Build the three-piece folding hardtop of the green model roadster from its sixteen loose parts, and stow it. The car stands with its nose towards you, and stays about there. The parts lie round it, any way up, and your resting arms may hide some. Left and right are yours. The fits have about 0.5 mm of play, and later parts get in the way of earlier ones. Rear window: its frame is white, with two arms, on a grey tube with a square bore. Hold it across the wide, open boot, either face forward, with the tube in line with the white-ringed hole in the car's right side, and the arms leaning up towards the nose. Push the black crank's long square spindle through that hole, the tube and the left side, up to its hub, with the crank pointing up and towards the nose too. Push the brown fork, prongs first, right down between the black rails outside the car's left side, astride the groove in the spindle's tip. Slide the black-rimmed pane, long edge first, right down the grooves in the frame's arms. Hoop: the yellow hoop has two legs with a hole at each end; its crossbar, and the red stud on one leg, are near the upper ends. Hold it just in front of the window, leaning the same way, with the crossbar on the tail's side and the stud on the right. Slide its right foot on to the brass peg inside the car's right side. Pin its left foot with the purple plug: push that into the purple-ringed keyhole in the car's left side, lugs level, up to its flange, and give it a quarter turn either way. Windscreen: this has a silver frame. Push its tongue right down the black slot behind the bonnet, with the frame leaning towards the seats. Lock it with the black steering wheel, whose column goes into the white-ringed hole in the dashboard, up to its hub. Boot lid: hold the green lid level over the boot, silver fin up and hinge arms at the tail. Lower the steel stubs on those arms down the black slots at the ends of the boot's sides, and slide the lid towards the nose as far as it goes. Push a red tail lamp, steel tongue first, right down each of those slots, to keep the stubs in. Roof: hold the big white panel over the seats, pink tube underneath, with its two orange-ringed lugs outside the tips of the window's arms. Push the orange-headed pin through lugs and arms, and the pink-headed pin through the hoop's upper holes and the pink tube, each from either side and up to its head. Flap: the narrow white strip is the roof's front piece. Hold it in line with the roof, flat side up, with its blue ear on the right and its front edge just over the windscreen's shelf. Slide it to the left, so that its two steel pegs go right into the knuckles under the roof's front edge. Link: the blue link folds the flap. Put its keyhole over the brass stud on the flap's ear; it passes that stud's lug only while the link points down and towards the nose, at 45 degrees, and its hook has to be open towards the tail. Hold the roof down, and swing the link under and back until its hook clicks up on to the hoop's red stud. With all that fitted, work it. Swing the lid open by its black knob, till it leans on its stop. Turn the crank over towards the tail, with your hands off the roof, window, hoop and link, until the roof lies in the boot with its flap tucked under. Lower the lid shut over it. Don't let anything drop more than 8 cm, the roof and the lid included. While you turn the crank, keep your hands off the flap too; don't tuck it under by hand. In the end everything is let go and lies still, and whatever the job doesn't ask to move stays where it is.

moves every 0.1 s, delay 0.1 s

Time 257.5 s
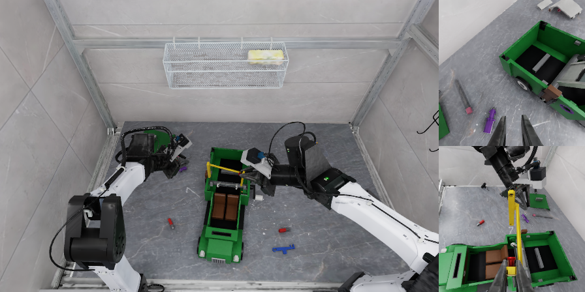C550 R514659358417545534528480594011 L466688395560564548557507418019

R496524499522495495490 L476537506484508511500
R496523500522495495490 L476536505485507511500
R497512501518497497490 L483528498487505508500
R497510503516498498490 L487525493487504507500
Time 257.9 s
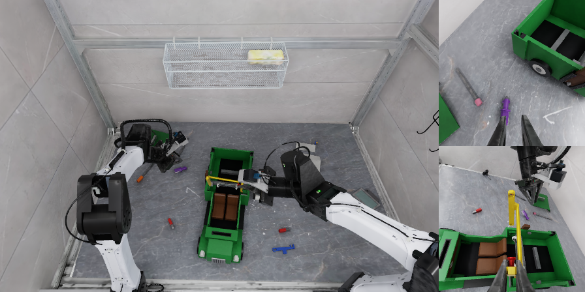C550 R514669357418545535519464591011 L459696402554575539552506415019

R497510503513499498490 L489522493488504506500
R497515501511499498490 L488520496489503506500
R497516501509499498490 L488521495489503505500
R497514501507500498490 L490518491490502503500
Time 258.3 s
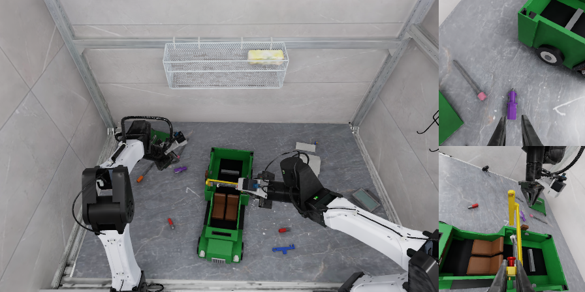C550 R514673357417542537516455588011 L456700405550580534549506413019

R498512502506501498490 L493516491490502502500
R498510502505501498490 L494514490491501502500
R498511501504501498490 L494513492491501502500
R499512501503501498490 L494514492491501501500
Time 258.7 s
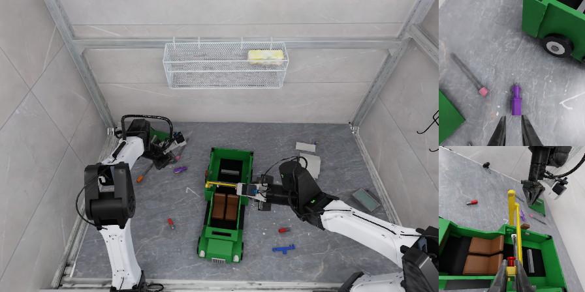C550 R513675357417541537514451586011 L454702406547583531548505412019

R499513500502501498490 L494514492491501501500
R499511500 L495513490491501501500
R499508500 L497511488492501500500
R499505500 L499509488493500499500
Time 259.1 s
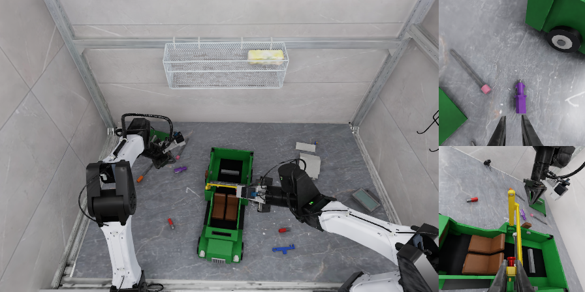C550 R513678357417541537513450585011 L452704407546584529547505412019

R499504500 L499508488493500499500
R499505500 L499508488493500499500
R499505500 L500508488493500498500
R499505500 L500508489493500498500
R499506500 L500508489493500498500
R499505499 L500508489493500498500
R499505499 L500508488493500498500
R500505499 L500507489493500498500
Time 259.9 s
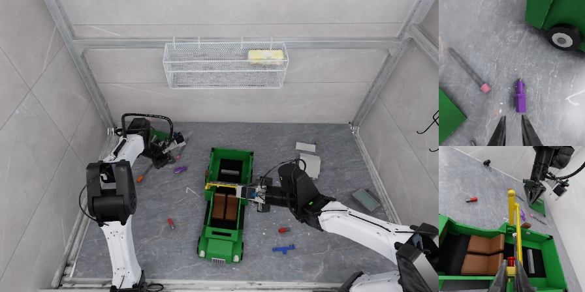C550 R513677357417541537513449585011 L452704407545585529547505412019

R500505500 L500507489494500498500
R500505500 L500507489494500498500
R500505500 L500508489494500498500
R500505500 L500508489494500498500
R500505500 L500508489494500498500
R500505500 L500508489494500498500
R500504500 L500508489494500498500
R500502500 L500508489494500498500
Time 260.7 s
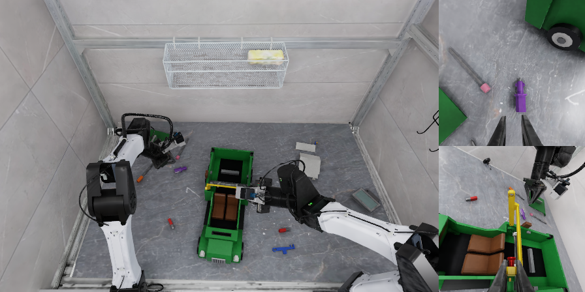C550 R513678357418542538514449585011 L452704407545585528547504412019

L501507490494500498500
L502505492496500498500
L503503494497500498500
L503502495
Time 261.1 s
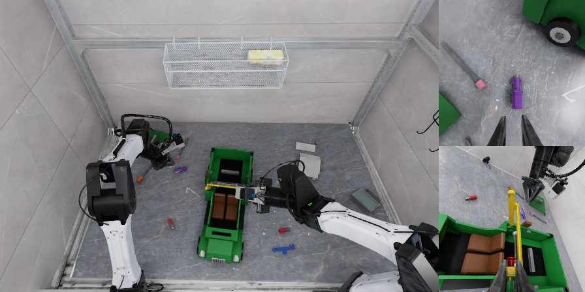C550 R513679357418542539514449585011 L452705405545585526547502412019

L503502495
L503502495
L503502495
L503502495
L506511496498501498523
L508519498499501498523
L509525501500501499513
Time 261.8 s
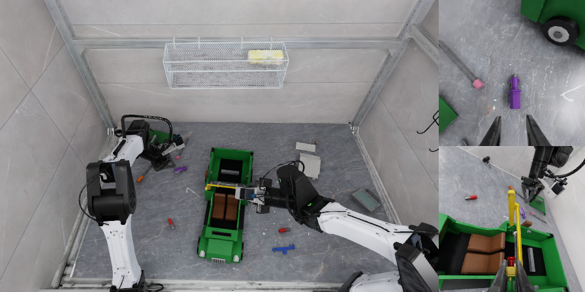C550 R513679357418542539514449585011 L452708404546586524547499412041

L508525504
L506518507
L507513508503500499500
L508510508504500499500
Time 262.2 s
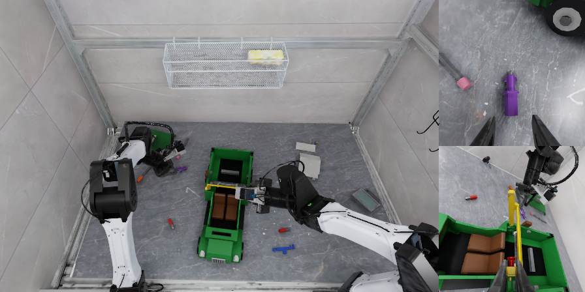C550 R513679357418542539514449585011 L452715404546586523547499412042

L508511506
L508508505
L508507505
L509507505
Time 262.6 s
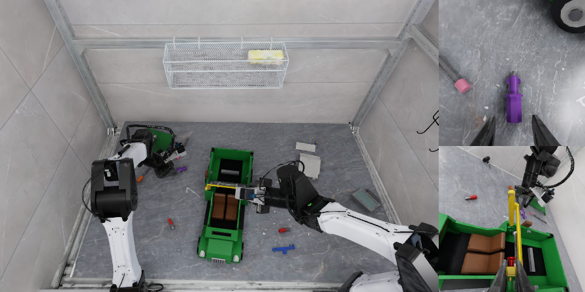C550 R513679357418542539514449585011 L452718404546585525547500412042

L509509504
L509511503
L509508502
L508504502
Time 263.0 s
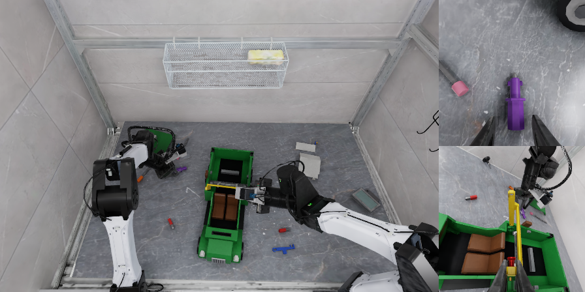C550 R513679357418542539514449585011 L453720405546585525547500412042

L508501503
L507501503
L507501502
L507501502
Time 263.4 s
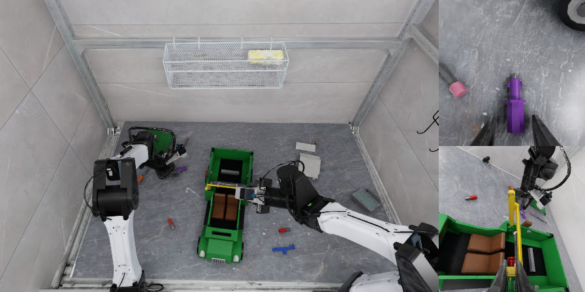C550 R513679357418542539514449585011 L453720405546585525547501412042

L507501502
L507501502
L507501502
L507501502
L507501502
L506501502
L504500501
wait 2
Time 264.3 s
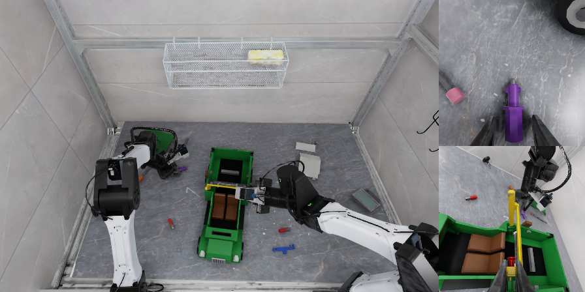C550 R513679357418542539514449585011 L455721405546585525547501412042

hold
L500499500500500500460
L500500500500500500460
L500500500500500500479
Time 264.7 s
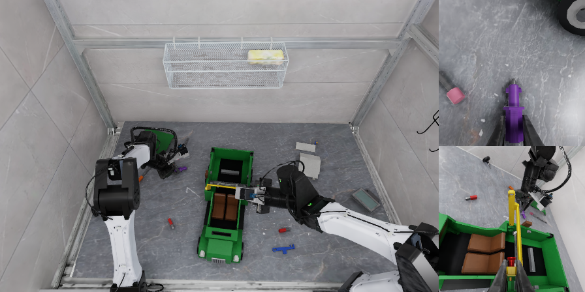C550 R513679357418542539514449585011 L455721405546585525547501412016

L500500500500500500484
L500500500500500500484
L500500500500500500484
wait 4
L500488500
L500477500
L500466500
L500456501
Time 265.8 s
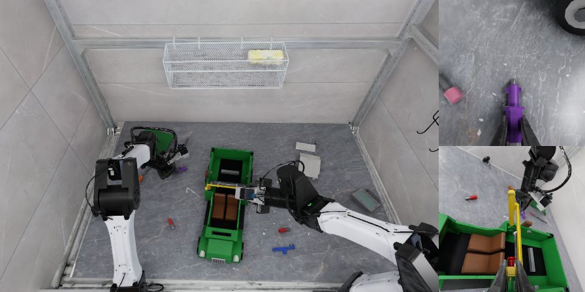C550 R513679357418542539514449585011 L455720404547585523547498412016

L507457492503507498490
L513462481504514495490
L519468472505520493490
L523476465504524493490
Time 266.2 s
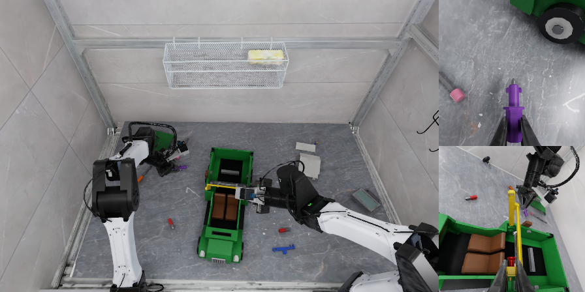C550 R513679357418542539514449585011 L457713402551584520540497409016

L524480461504526492490
L525480461504527492490
L523478464505526492490
L520477468506523492490
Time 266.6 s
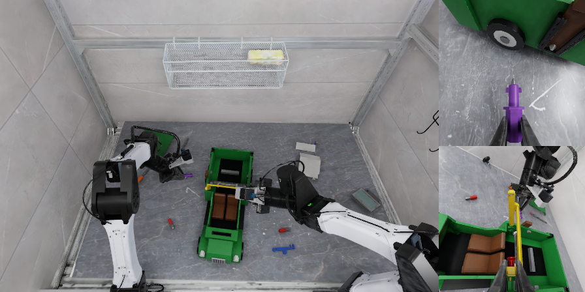C550 R513679357418542539514449585011 L464713391560579507518495402016

L516478471505520493490
L511479479504514494490
L509480483504512495490
L508481484504510496490
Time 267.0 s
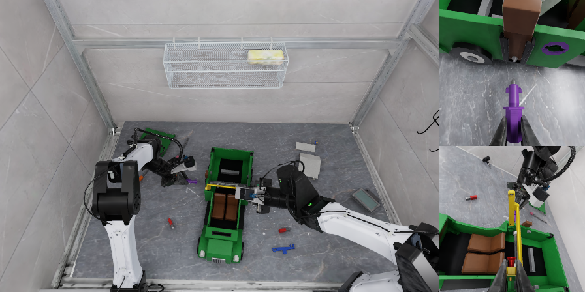C550 R513679357418542539514449585011 L468711386565576499503496400016

L508482484503510496490
L508482484503509496490
L507482487503508497490
L506483487503507497490
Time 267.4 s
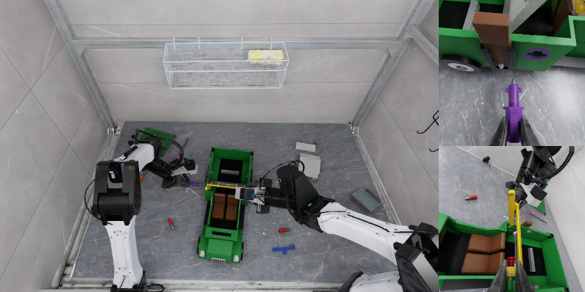C550 R513679357418542539514449585011 L470711383566575495495497400016

L506482486502507497490
L506482485502507497490
L505482488502506497490
L504483491502504498490
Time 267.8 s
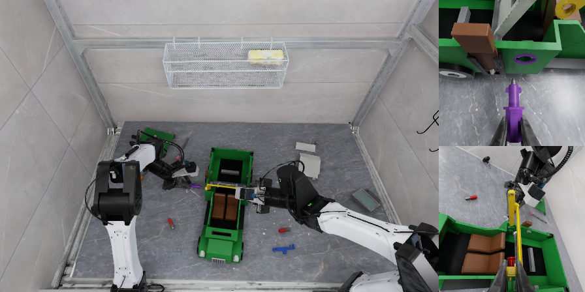C550 R513679357418542539514449585011 L472711381567574492491498400016

L502483493502503498490
L502483493502503498490
L502483493502502498490
L501483494
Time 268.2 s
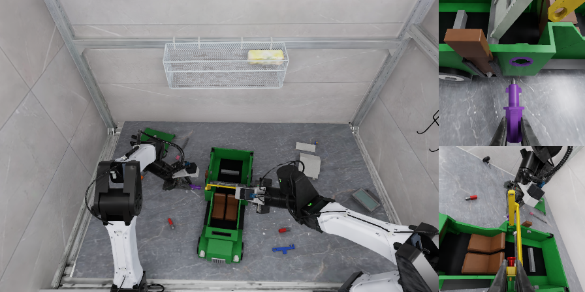C550 R513679357418542539514449585011 L472711380568573492489498401016

L501484494
L501483495
L501484495
L501483495
L501483495
L501483495
L501484495
L501484495
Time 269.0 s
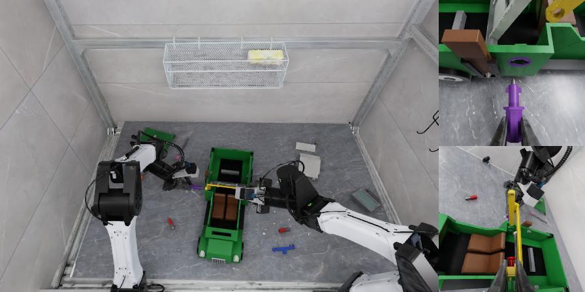C550 R513679357418542539514449585011 L472710380568573491489498401016

L501485496
L501489496
L501491496
L501491496
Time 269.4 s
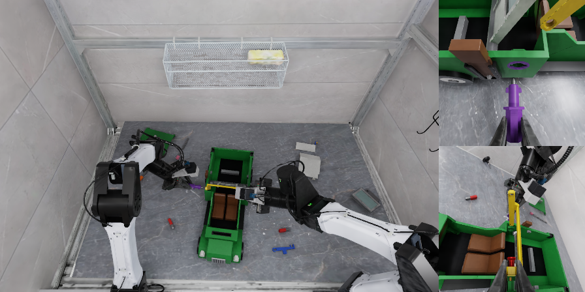C550 R513679357418542539514449585011 L472709380568573492489500401016

L501491496
L501491496
L501491496
L501491496
L500492496
L500494497
L500498498
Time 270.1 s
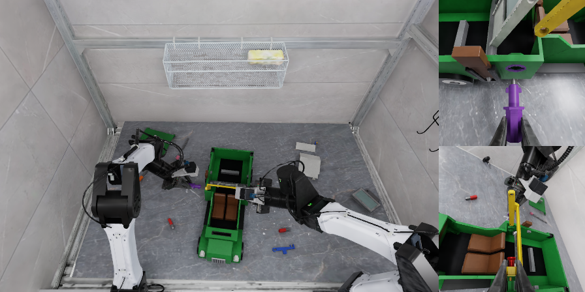C550 R513679357418542539514449585011 L472707379568573492488501401016

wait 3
R501505504
R502510507
R502514509
R502518510
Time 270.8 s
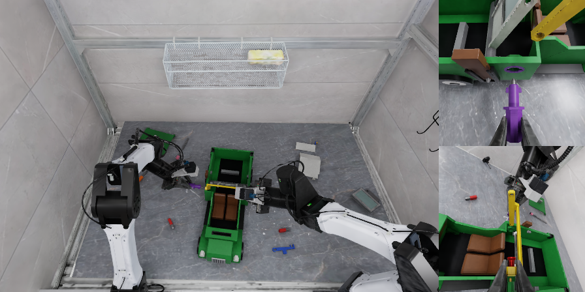C550 R513680357418542538514449585011 L472707379568572492488500401016

R503516511
R502512511
R501509510
R501505507
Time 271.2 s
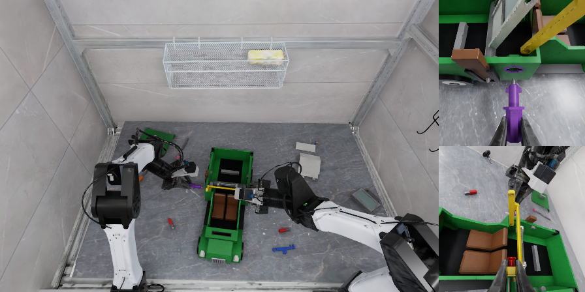C550 R513685360418543538514450586011 L472707379568572492488500401016

R502506507
R502507507
R502509508
R502510508
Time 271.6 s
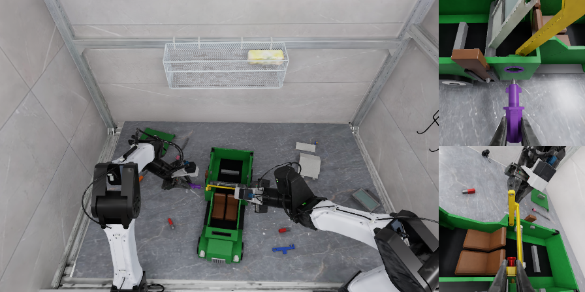C550 R513687361418542538514450586011 L472707379568572492488500401016

R502507506
R502504505
R501502504
R501502503
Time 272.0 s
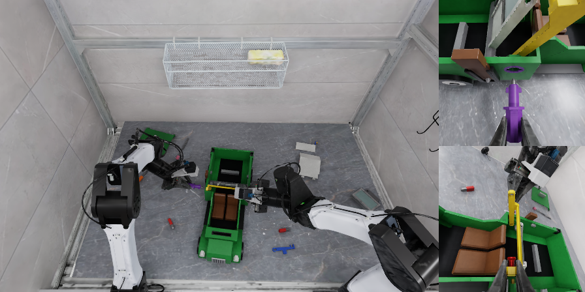C550 R513688362418542538514450585011 L472707379568572492488500401016

R501502503
R501502503
R501502503
R501502503
R501502503
R501501502
hold
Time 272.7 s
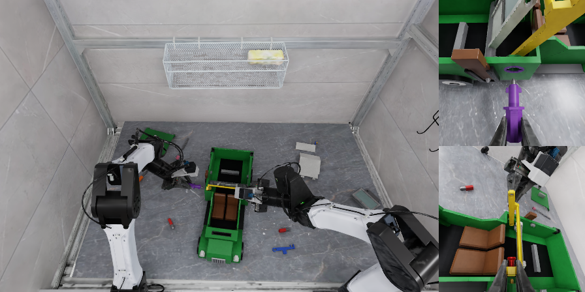C550 R513689363418542538514449585011 L472707379568572492488500401016

hold
hold
R502500500
R503501501
R503501501
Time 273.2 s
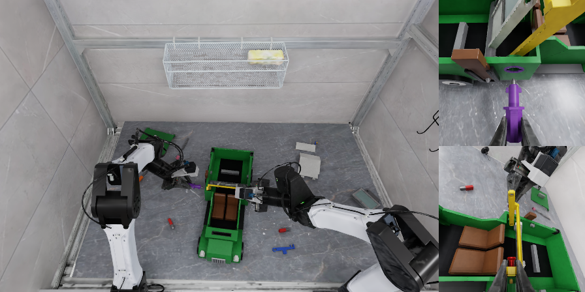C550 R514688363417541538514449585011 L472707379568572492488500401016

R502501500
R501502499
R501502499
R501502499
R501502499
R501502499
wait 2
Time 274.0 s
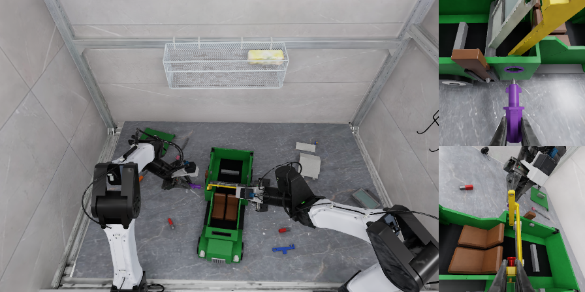C550 R514689363417541538514449585011 L472707379568572492488500401016

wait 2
R503500500
R504500499
R506501499
R506499498
R505498499
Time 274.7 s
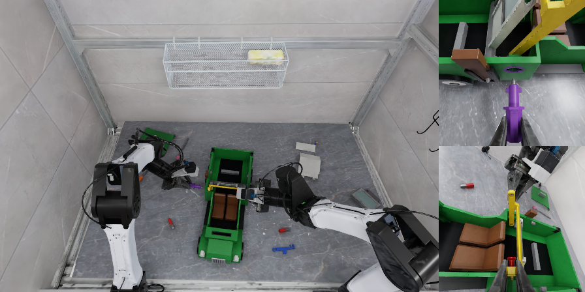C550 R515689363417542538513449585011 L472707379568572492488500401016

R505498499
R505498500
R504498500
R504498500
